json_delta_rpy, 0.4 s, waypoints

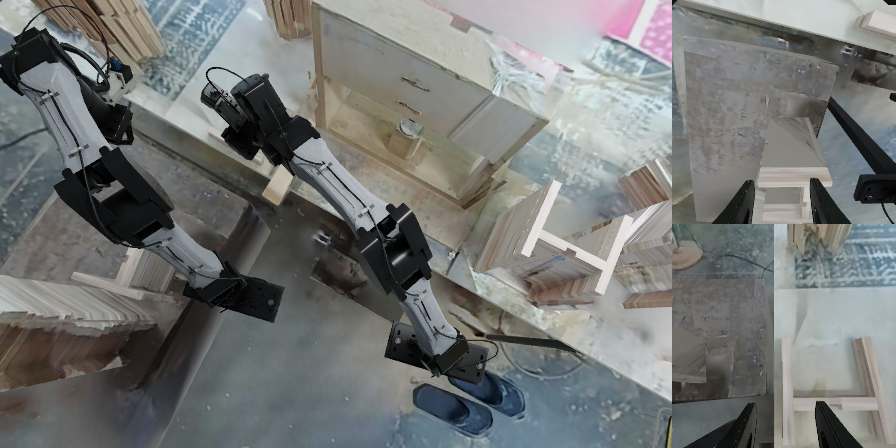R 313 308 151, 18 71 -68, 97 -25 -1, 42. L 223 510 172, -1 -1 -100, 0 -100 1, 42. Camera 2 1 968, 21 6 -98, 28 -96 1

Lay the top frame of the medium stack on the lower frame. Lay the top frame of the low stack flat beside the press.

{"right": {"position": {"x": 1.1, "y": 0.4, "z": -2.8}, "rotation": {"roll": -0.7, "pitch": 0.4, "yaw": -0.1}, "grip": 0.46}, "left": {"position": {"x": 0.1, "y": 0.0, "z": 0.0}, "rotation": {"roll": -0.1, "pitch": -0.1, "yaw": 0.0}, "grip": 0.46}}
